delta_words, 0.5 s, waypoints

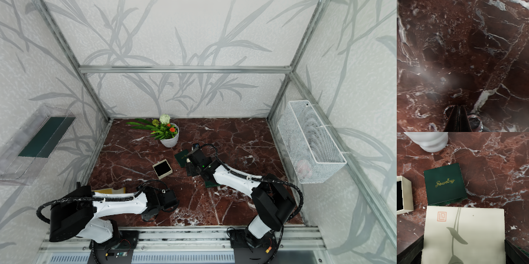R -4 803 434, -21 79 58, 96 4 29, 87. L -222 890 249, -23 93 28, 76 0 65, 2. Camera 905, 0 77 63, 100 0 0

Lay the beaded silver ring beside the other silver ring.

R right 0 close 2 L right 1 down 5 away 1 tipleft 1 open 10
